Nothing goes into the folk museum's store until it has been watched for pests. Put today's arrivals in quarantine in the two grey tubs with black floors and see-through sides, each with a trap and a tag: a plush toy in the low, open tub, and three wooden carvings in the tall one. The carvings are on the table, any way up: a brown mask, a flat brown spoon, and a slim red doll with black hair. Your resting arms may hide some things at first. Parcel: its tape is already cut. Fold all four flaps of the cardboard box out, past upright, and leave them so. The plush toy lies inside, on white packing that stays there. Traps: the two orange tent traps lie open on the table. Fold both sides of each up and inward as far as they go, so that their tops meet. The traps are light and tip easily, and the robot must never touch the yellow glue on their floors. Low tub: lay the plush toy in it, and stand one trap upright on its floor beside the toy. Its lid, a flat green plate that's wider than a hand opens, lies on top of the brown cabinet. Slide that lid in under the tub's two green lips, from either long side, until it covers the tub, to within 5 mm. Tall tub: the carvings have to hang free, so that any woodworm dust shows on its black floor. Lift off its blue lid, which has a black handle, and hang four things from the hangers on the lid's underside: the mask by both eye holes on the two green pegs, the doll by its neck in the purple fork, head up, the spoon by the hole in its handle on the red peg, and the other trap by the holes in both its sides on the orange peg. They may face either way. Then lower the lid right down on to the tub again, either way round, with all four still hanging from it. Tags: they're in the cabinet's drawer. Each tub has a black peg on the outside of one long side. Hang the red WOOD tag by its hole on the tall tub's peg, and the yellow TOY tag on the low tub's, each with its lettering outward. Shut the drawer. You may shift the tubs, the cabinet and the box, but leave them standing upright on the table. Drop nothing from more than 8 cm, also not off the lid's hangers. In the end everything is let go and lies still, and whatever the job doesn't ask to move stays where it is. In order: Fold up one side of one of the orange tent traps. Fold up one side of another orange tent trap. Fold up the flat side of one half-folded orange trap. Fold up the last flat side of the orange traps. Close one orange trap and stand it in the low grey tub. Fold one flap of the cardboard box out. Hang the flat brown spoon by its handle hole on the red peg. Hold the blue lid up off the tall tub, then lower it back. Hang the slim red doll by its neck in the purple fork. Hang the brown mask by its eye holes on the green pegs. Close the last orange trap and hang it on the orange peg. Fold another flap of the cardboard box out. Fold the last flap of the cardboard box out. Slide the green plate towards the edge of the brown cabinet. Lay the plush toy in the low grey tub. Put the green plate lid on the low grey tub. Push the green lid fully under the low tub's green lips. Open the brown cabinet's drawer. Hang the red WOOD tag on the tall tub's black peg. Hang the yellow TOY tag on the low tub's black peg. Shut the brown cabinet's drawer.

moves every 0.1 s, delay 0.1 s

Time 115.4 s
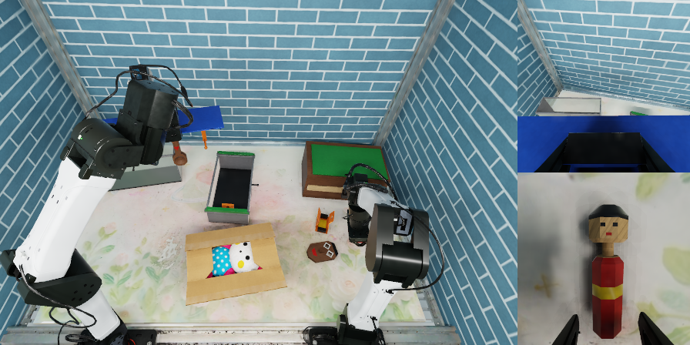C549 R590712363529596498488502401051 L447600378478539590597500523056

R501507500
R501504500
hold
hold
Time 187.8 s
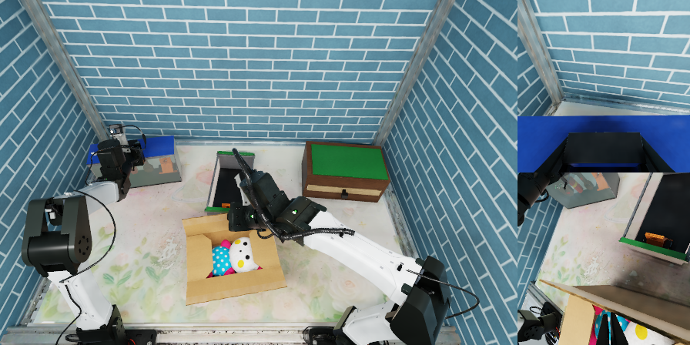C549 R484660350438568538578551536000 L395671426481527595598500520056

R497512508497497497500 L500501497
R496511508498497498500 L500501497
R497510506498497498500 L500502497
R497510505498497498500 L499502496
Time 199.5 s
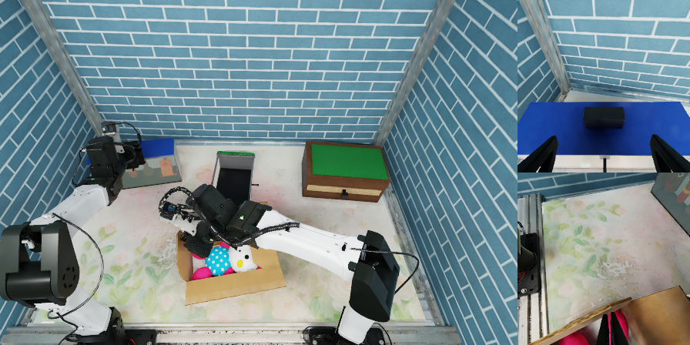C549 R455666335431571515522501597000 L397661413480534592598501521084

R490496501
R490495501
R490494502502503501500
R491492504502503501500
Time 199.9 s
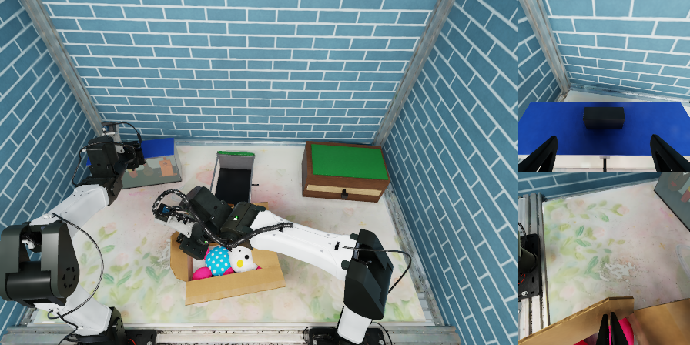C549 R453667334432572514522502597000 L397661413480534592598501521084

R493492504502503501500
R495491505502503501500
R497492504501503501500
R498492504
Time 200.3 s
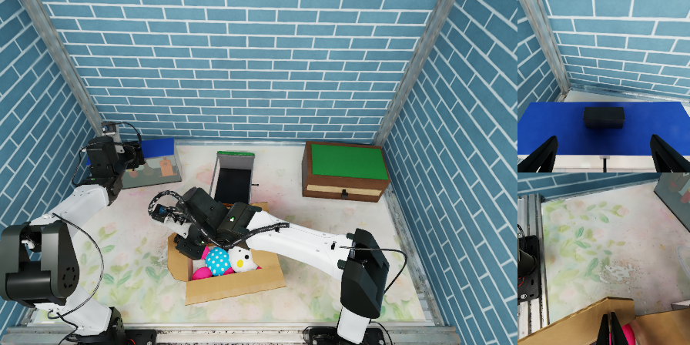C549 R451667334432572515523501597000 L397661413480534592598501521084

R498492504
R498493504
R499494503
R500497502
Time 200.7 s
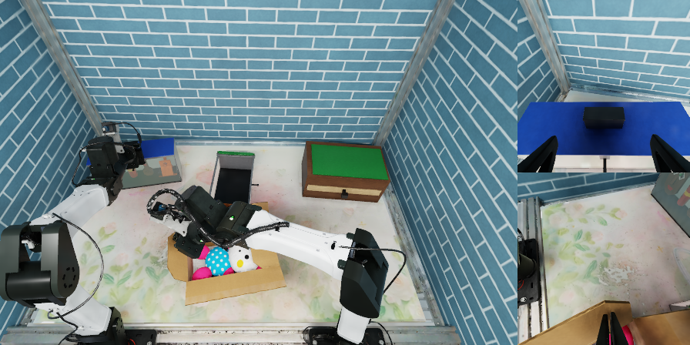C549 R450665335431571517525501597000 L397661413480534592598501521084

hold
hold
hold
hold
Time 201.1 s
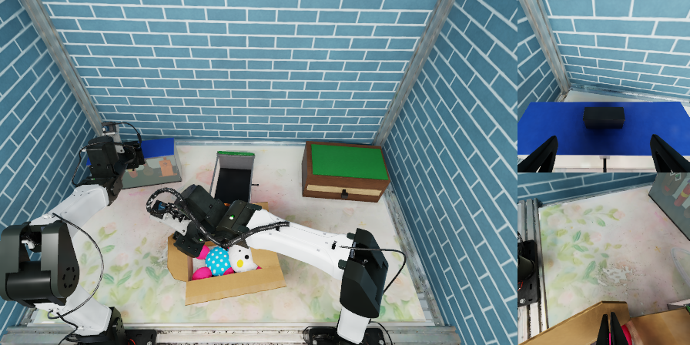C549 R451665335432571518525501597000 L397661413480534592598501521084

R511490500
R522480502
R523478502
R526463506502499502500 L513498496499504505460
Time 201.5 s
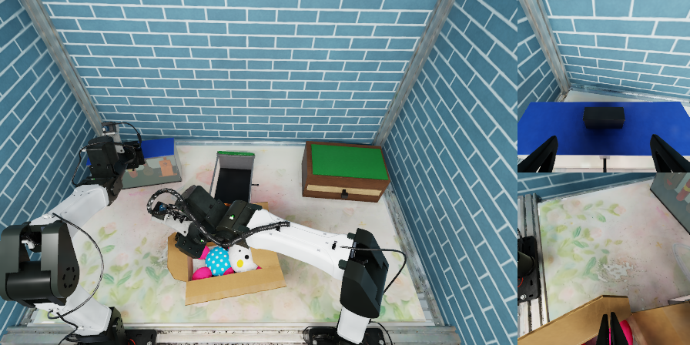C549 R454665335434574517527501596000 L397661413480534592598501521084

R526453508504499503500 L526497491498507509460
R526451509504498502500 L535494487497510513460
R528466517505499500500 L536486485499510514460
R529482525505499497500 L531482485500509515465
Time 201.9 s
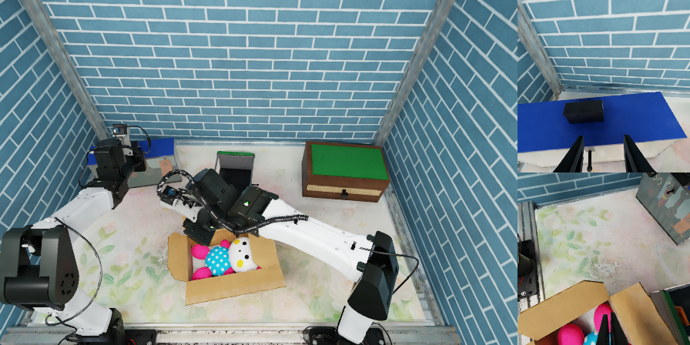C549 R459653340433571522529498596000 L408660411487534593599508511014

R529495532506500494500 L529483484500508516487
R522498524505499495500 L520491488499505513500
R519499524506498496500 L520490487499505513500
R521503528506499495500 L521487486500505513500
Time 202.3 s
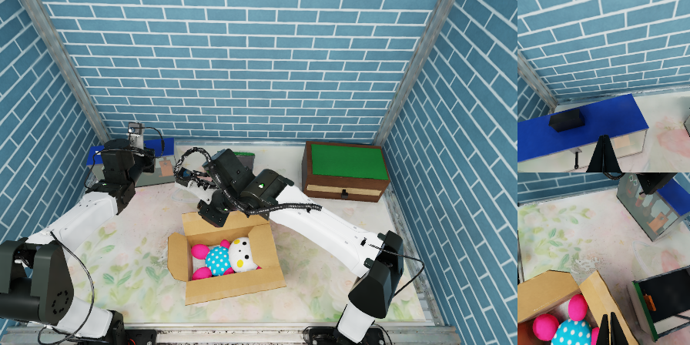C549 R467651350437572528532491594000 L418653407492529595598519502000

R524504534506500494500 L527481483502507513500
R520503529505500495500 L521483486502506511500
R520503527505499494500 L520482485502505511500
R523503528505499494500 L521484484502505512500
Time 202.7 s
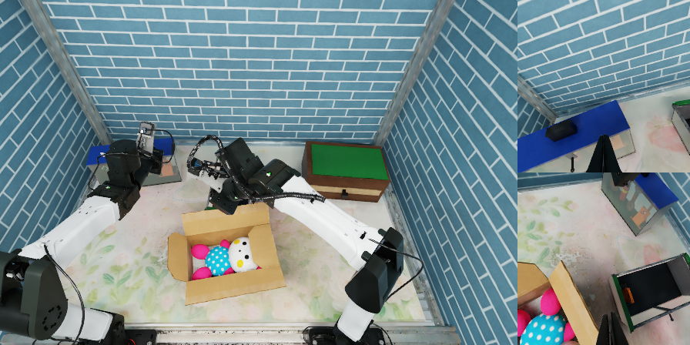C549 R474652360441574533534485593000 L427646403498524597596529495000

R527504533506500493500 L527482481503507513500
R524504527505500494500 L520485484502506511500
R524505526505500493500 L519488482502505511500
R526506527505500493500 L520492481501506512500
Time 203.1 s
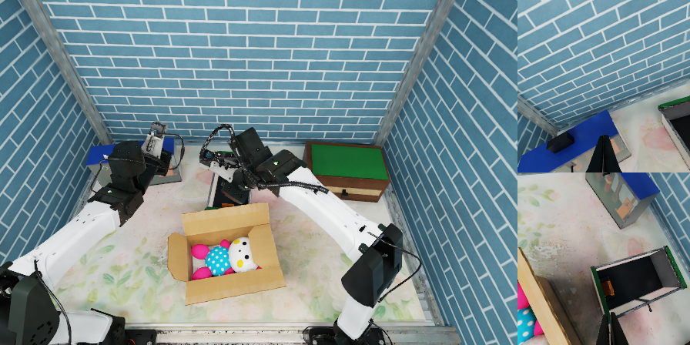C549 R480652369446575538536480591000 L435640398505519598592537488000

R530506532505500492500 L527493477501508514500
R526506527504501493500 L520495482500506512500
R526506526504500493500 L517500482500505513500
R528507525504500492500 L517507482498505514500
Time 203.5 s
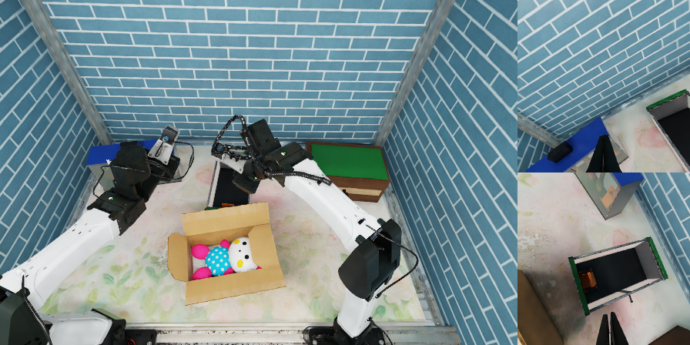C549 R488654378451577542537474589000 L444635392513516598587546481000

R533508529505500491500 L522510478498507516500
R528507524504500493500 L516509483498505513500
R529508524504500492500 L514510484498505514500
R529508524504499492500 L514512483497505514500
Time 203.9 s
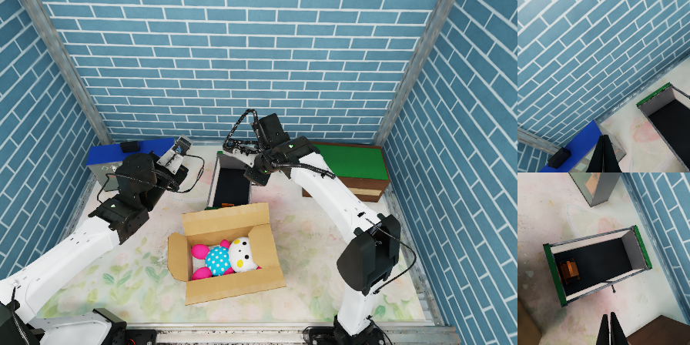C549 R497656387458578546537468587000 L452636385520517597578557474000

R534508529504499491500 L518515480497506516500
R529507523503500493500 L513513484497505513500
R530507523503500493500 L512511484499505514500
R531507522503499492500 L513509482499506514500
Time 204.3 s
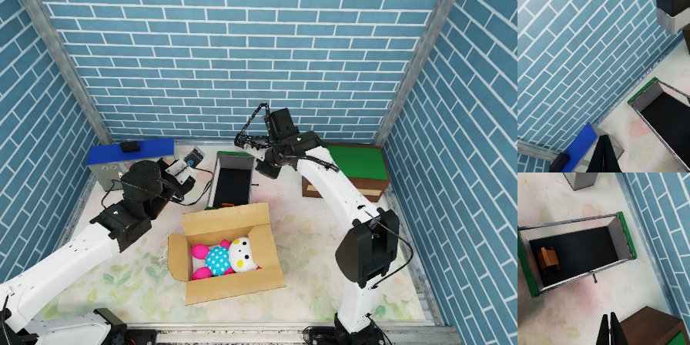C549 R506658395464579549537463586000 L458638380525520595569565468000

R535507526504499491500 L518508478500508515500
R530507521503499493500 L513507483500505513500
R532507521503499492500 L512505483501506512500
R532506522503499492500 L513503481502507513500
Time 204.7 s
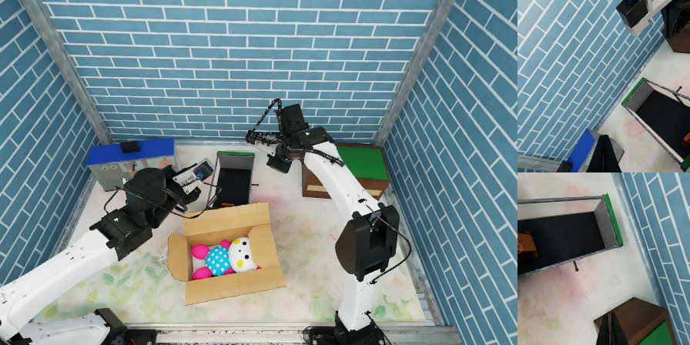C549 R515660403469580552535458584000 L464638373532520592558572463000

R536505526504499492500 L517501477502509513500
R530505520503499493500 L512501482502507511500
R532505519503499492500 L513500482502507510500
R533503521504498492500 L515498480503509510500
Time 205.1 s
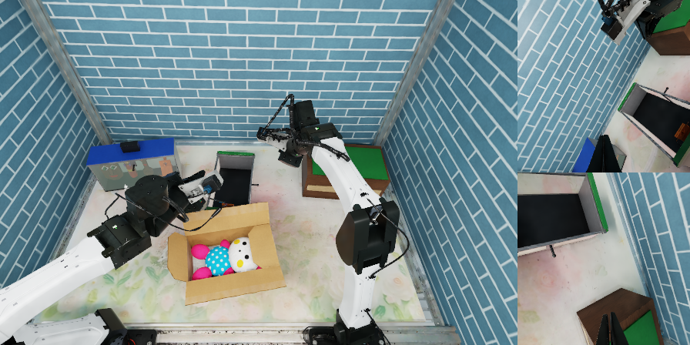C549 R524661410475580555533454582000 L470636367540520589548579461000

R537502525505498492500 L520496475504512510500
R532503520504499493500 L514496481503509508500
R534504520504499493500 L516498481502510507500
R534502521505498492500 L519501479501512507500
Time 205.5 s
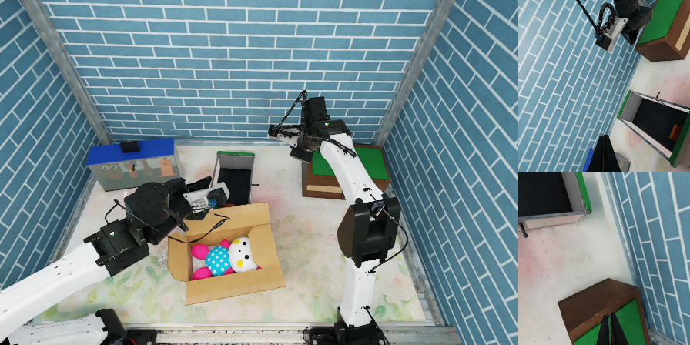C549 R533662416480579557531450581000 L475634360547519586540583460000

R538500526506498491500 L523501475501515507500
R532500522506499493500 L518500480501512505500
R534501521506499492500 L517508482499512505500
R535502521506498492500 L518517483496513505500
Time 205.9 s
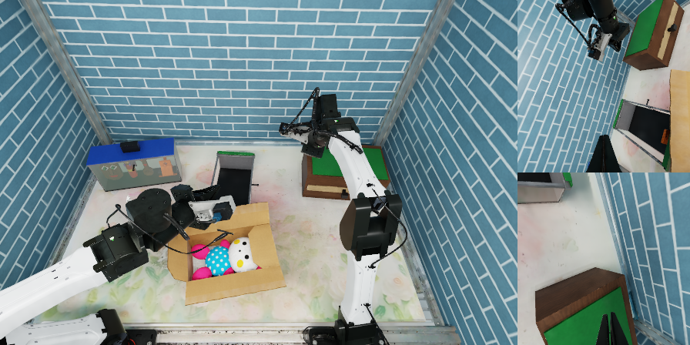C549 R543663422485578560528445579000 L481634354556520580531585457000

R540502525506498491500 L521525480493515506500
R533502521505498492500 L517525484493512506500
R535504520505498492500 L516532486490511506500
R535505520505498491500 L514540488488510507500
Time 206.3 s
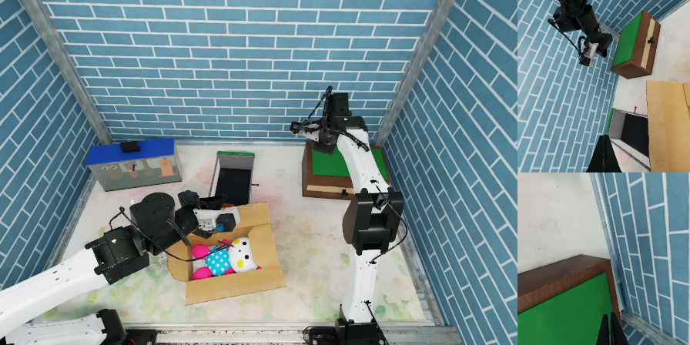C549 R555664428491577563523440577000 L486638349565524572523584451000

R540506523505498490500 L515550488485511508500
R533505519505498492500 L512544491486508507500
R536508518504498492500 L510544491485507506500
R536509517503498491500 L507544492483506505500
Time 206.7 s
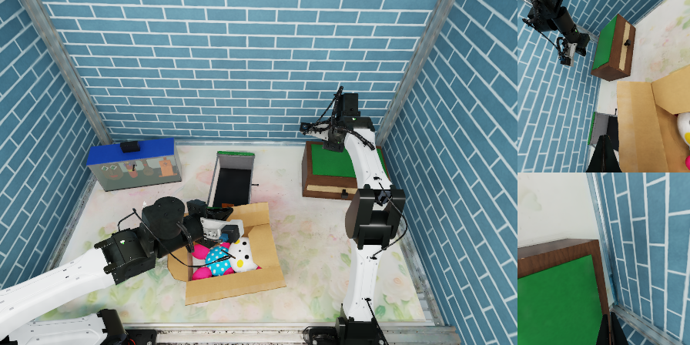C549 R563666433495576565519437575000 L489648346569534564514580442000

R539511520503498490500 L506548491482506505500
R534510517503498492500 L505543493483505505500
R531511513502498492500 L502539493485503504500
R526508510502498493500 L501533493486503504500
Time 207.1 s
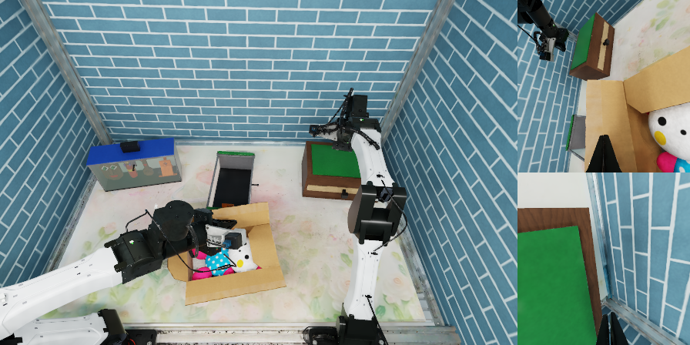C549 R574671438500575566514435575000 L490659344571545554507572431000

R523505511503498493500 L500531493487502504500
R522505510503498494500 L500528495488502504500
R521505508502499495500 L500527495489501503500
R519504507502499496500 L499525496490501503500
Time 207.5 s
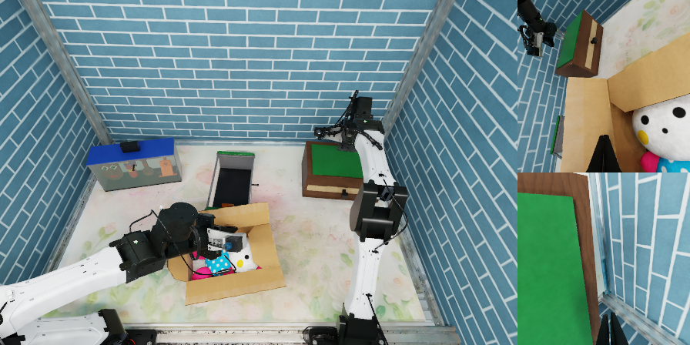C549 R579673440503575566510434574000 L491665342572549549504567426000

R517503507502499496500 L499523497490501503500
R515503506502499496500 L500520498491500503500
R515503506502499496500 L500520497491500503500
R515503506502499496500 L500520496491501503500
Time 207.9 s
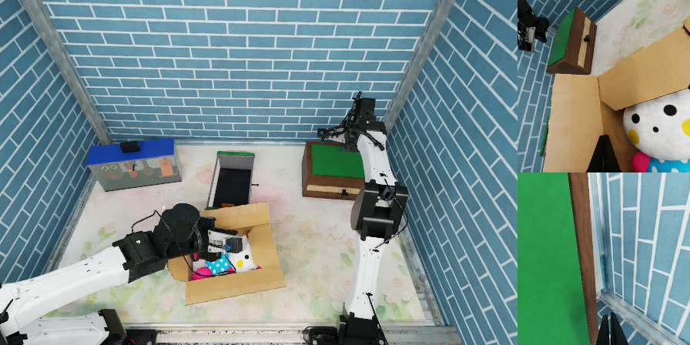C549 R582674441504575567508433574000 L491667342572552547504564424000

R514502505502499497500 L499519496492501503500
R512502504502500498500 L499517497493500503500
R509500503 L498515498494500503500
R507500503 L498514499494500503500
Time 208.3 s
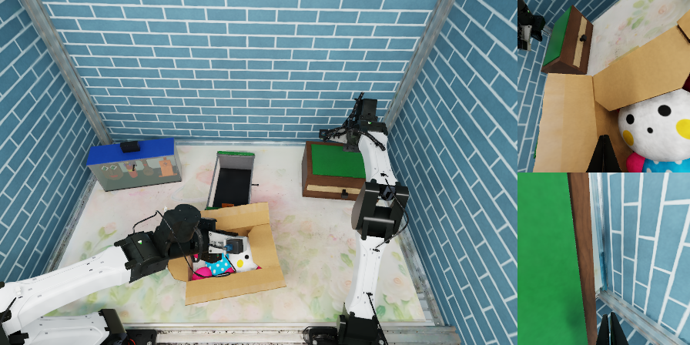C549 R584675442505574567507433574000 L491669341572553545503562422000

R507501502 L498514499494500503500
R507501502 L498513499494500503500
R506502502 L498511498495500503500
R505503501 L499506498497500502500
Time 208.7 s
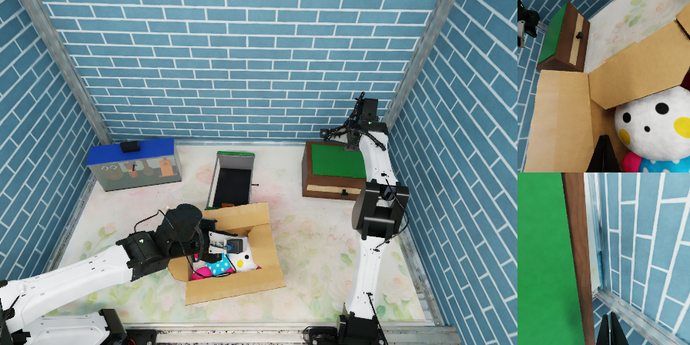C549 R585674443505573568506432573000 L490672341571556543501559420000

R502504500 L500502499
R500504500
R499504499
R499504499 L501498501
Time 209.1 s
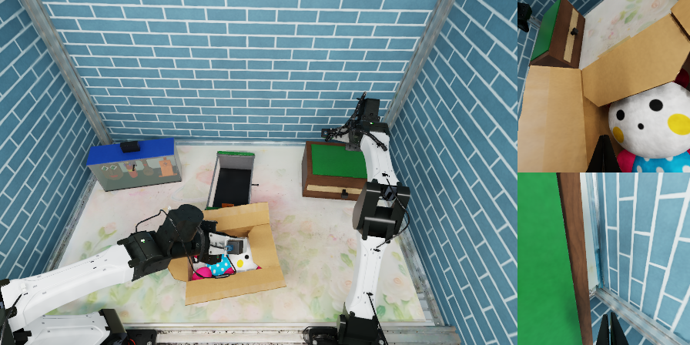C549 R586674443506573569506431572000 L490673340570558542501558419000

R499503499 L501497501
R499502499 L501497501
R499502499 L501497501
R499502499 L501497501
L501497501
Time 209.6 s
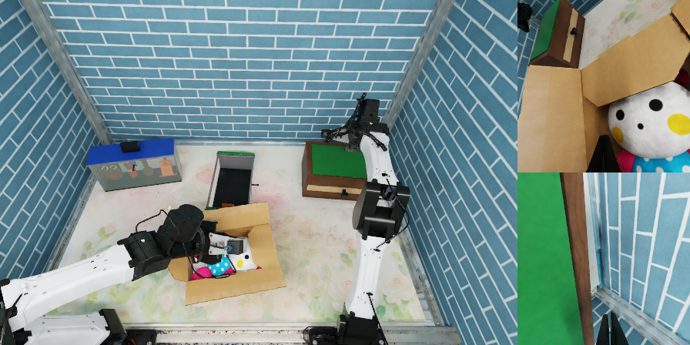C549 R586675443506573568506432573000 L490673340570558542501558419000

L501497501
L501497501
L501497501
L501497501
L501497501
hold
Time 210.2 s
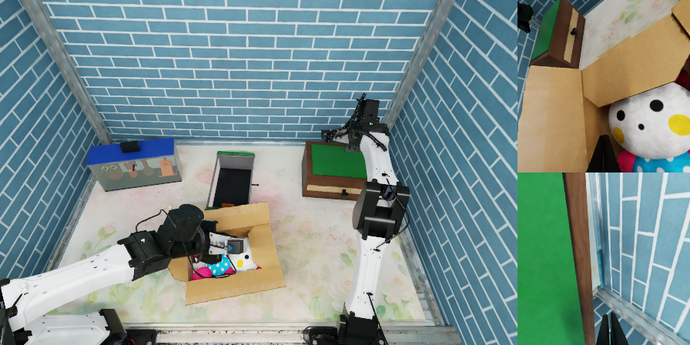C549 R586675443506573568506432573000 L490673341570558542501558419000

hold
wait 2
R498510501 L504505502
R497521502 L508511504
R498522502 L512514507
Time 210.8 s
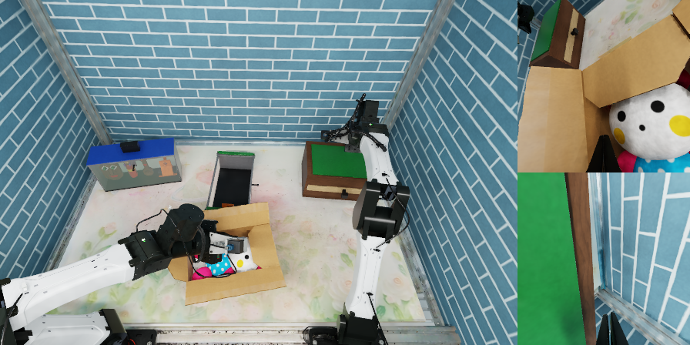C549 R586678442505574567506433574000 L491673341570558542501558418000

R499511504 L513515508
R499498504504500499500 L513514508
R499498501 L513514508
R498498498 L509510505
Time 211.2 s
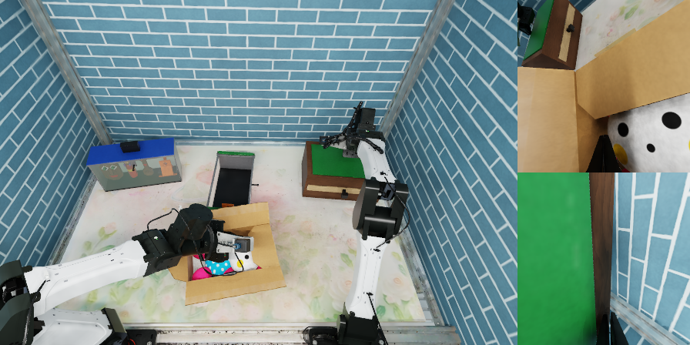C549 R586683444506573568506431572000 L494678344570559541500557418000

R498498496 L504507502
R498498496 L501503499
R498498496 L500504498
R498499496 L503505498
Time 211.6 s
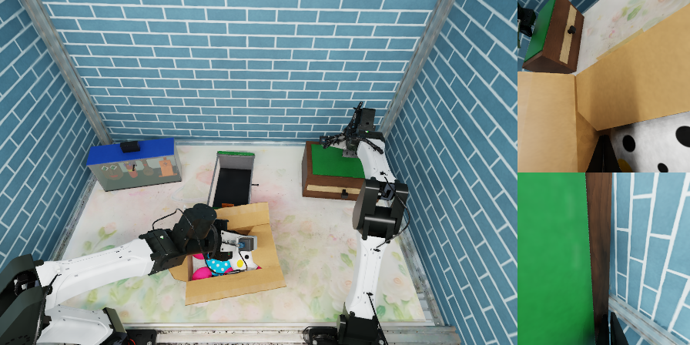C549 R586683444506572569506431572000 L496679345570557542501558419000

R498499496 L506505499
R498498496 L507503500
R498499496 L506498502
R498499496 L507489503
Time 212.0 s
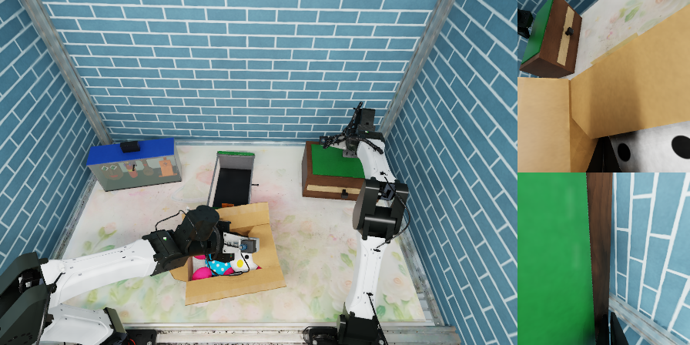C549 R586683444506572569506431572000 L498680344570558541500558418000

R499499496 L508482503
R499499497 L509480503
L509482502
L511483502499498502500
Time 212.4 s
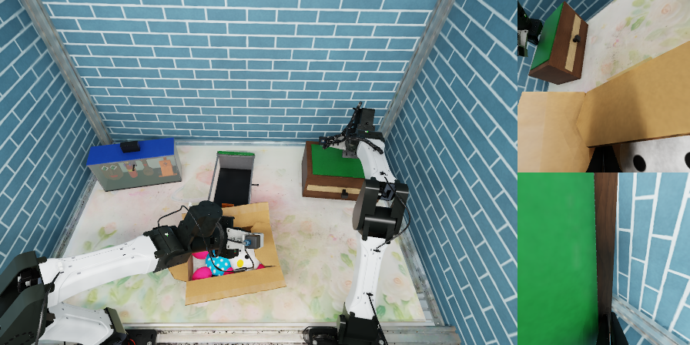C549 R585683443506573568506432573000 L501674346572555542501560420000

L514483502498498503500
L518484503498498503500
L520485504498498503500
L512493503498497503500
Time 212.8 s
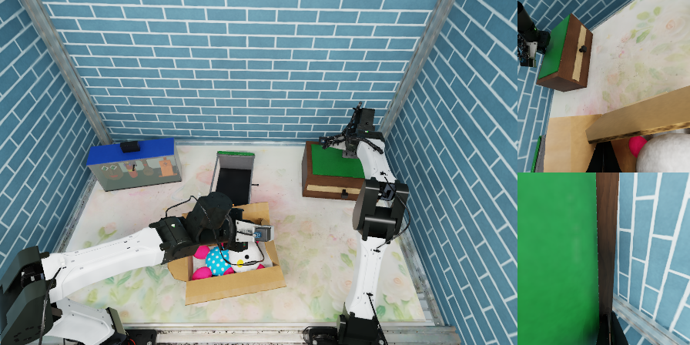C549 R585683443506573568506432573000 L509665347573555542501560420000

L512499502498497503500
L512502503498497503500
L516501503499498503500
L511500503
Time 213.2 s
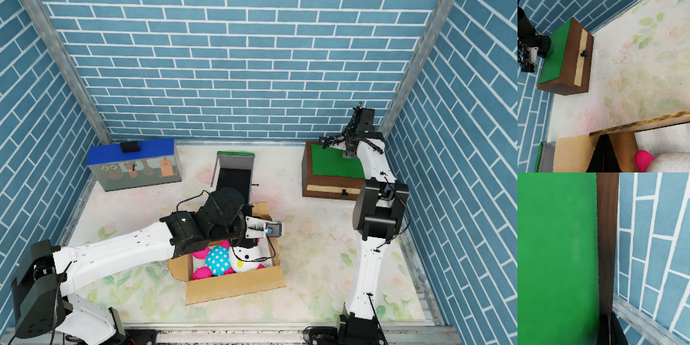C549 R585683443506573568506432573000 L514665348572556541500559419000

L508500502
L506502502
L508503503
L508503503
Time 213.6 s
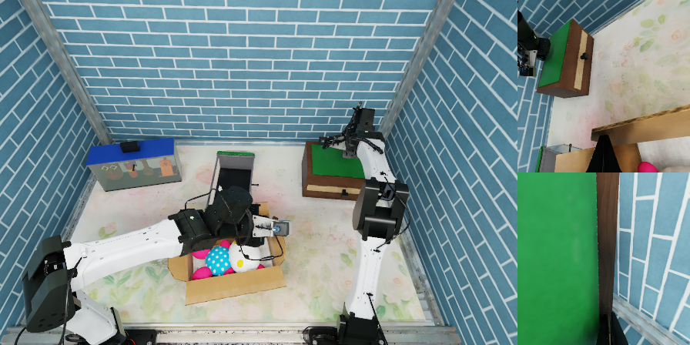C549 R585683443506573568506432573000 L517665348571557541500559419000

L509502503
L509501502
L508500502
L505500502
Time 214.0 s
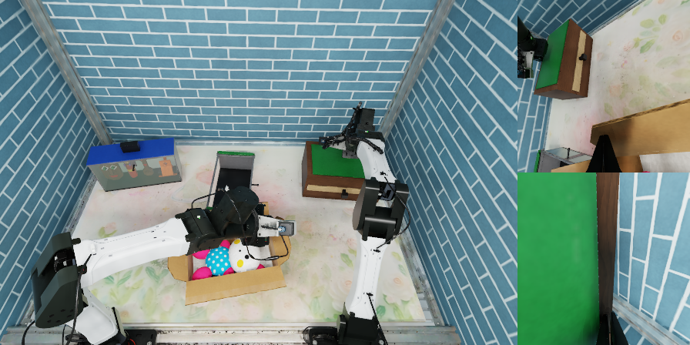C549 R585683443506573568506432573000 L519666349571558541500558419000

L502499502
L501499502
L501498501
L501499501
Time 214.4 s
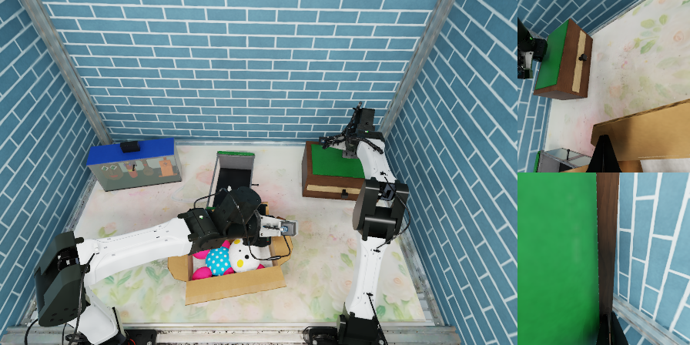C549 R585683443506573568506432573000 L520666349570558542500558419000

hold
hold
L499502500
hold
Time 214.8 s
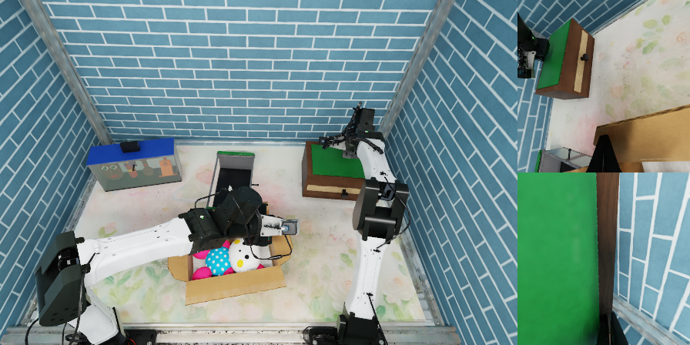C549 R585683443506573568506432573000 L520665349570557543501559419000

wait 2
R500499496 L488491497
R500499491 L476483494
R500499492 L477482494
R501500493 L473470492499500499540
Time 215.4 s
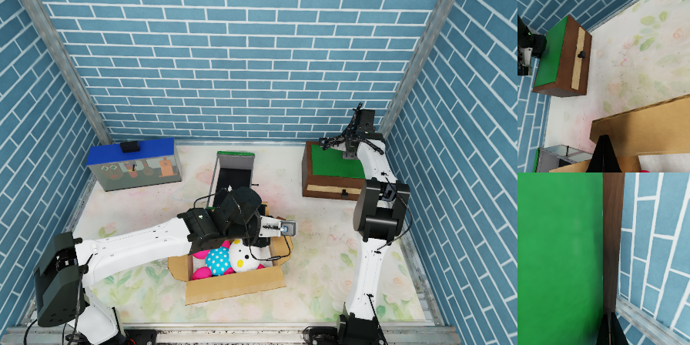C549 R585683440506573568506432573000 L518663348569558542501558419000

R501501494 L471468491498500500540
R501501492 L471470490496500501540
R501501489 L467482489490498502519
R501502488 L461499487484496503511
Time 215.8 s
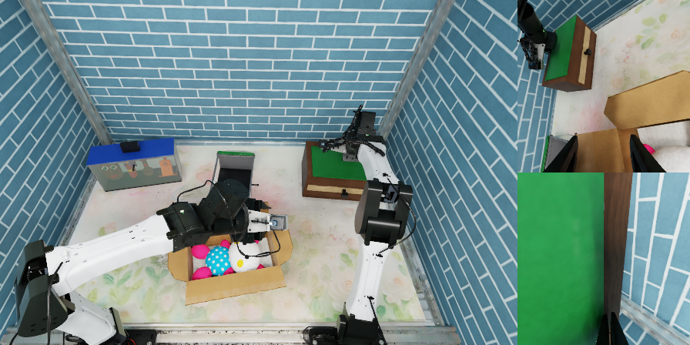C549 R585683438506573568506431573000 L511655346568560543502557418056

R501503487 L456515485478494506500
R502503486 L455523483475494507500
R502504486 L455525477473494507500
R501504487 L455524473473493507500
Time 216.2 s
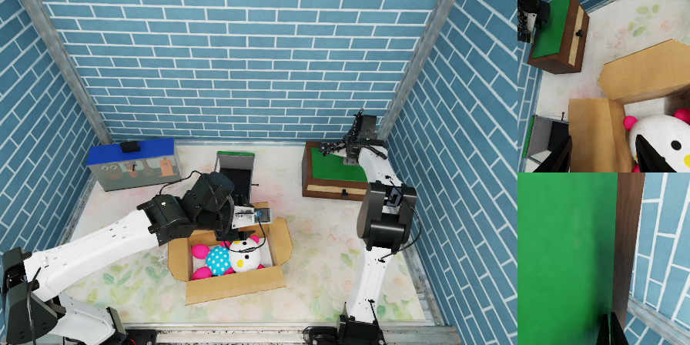C549 R584682433506573568506432573000 L499659345561571535507539408057

R501504492 L467518475479496505500
R502503497 L469518474480496505500
R502503501 L471518474481496504500
R502503502 L470518475481496505500
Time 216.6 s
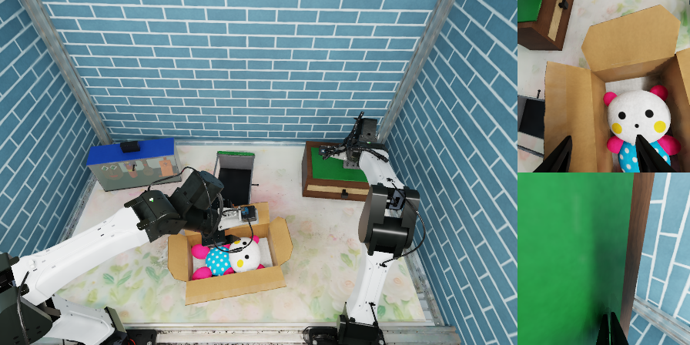C549 R583682430506573568506432573000 L491662341556578527511525404057

R502503502 L477513479486497503500
R502503502 L480511481487498503500
R502503502 L482511482488498502500
R502503502 L481511483488498503500
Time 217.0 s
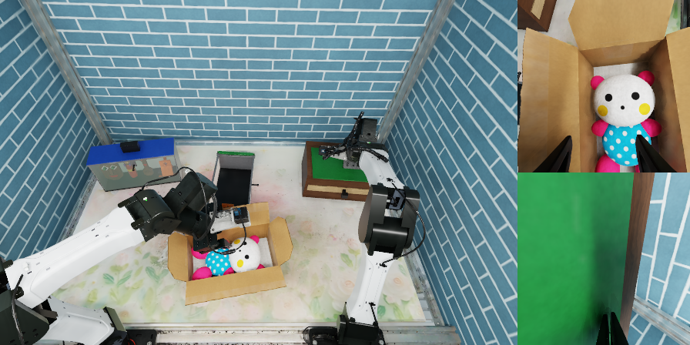C549 R583682430506573568506432573000 L485665337552583519515513402057

R502503502 L482510483490498502500
R502503502 L484509483490499502500
R502503502 L485509484491499502500
R501503502 L485509484491499502500
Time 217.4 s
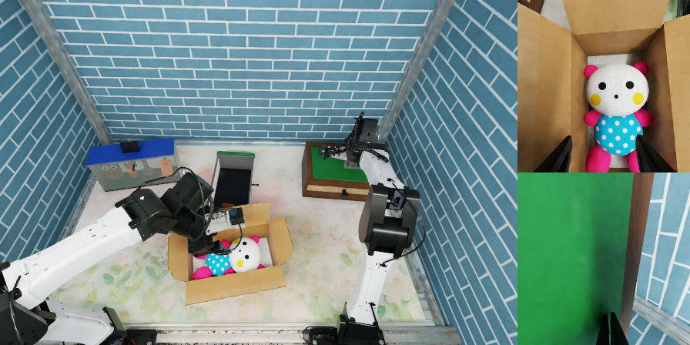C549 R584682430506573568506432573000 L483666335550585516518508402057

R500503502 L485509485491499502500
R499503502 L487508486492500501500
R499503502 L490506488494500500500
R499503501 L492506488495501500500
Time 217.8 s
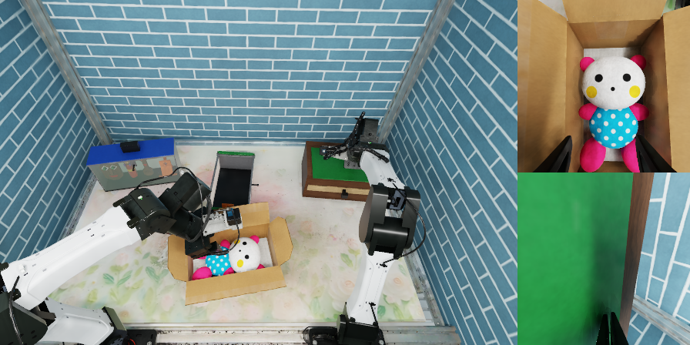C549 R584682430506573568505431573000 L481667334548587514519505402057

R499502501 L492505489495501500500
R499502500 L493505490496501500500
R499502500 L493505490496501500500
R499502500 L494504491497501500500
